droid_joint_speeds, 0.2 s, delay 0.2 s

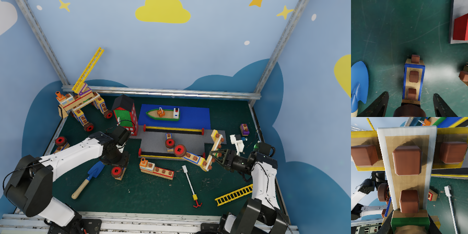R joints -24 72 47 -56 -74 -7, 255 -246 196, 45 84 -29, 13 -38 -92, 31. L joints -30 91 60 -51 -3 -23, 265 169 63, 15 -1 -99, -10 -100 0, 61. Camera -115 -76 901, 62 -1 -78, 3 -100 3

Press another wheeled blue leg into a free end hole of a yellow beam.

[0.00, 0.00, 0.00, 0.00, 0.00, 0.00, 1.00, 0.00, -0.01, 0.00, -0.01, 0.00, 0.00, 0.34]
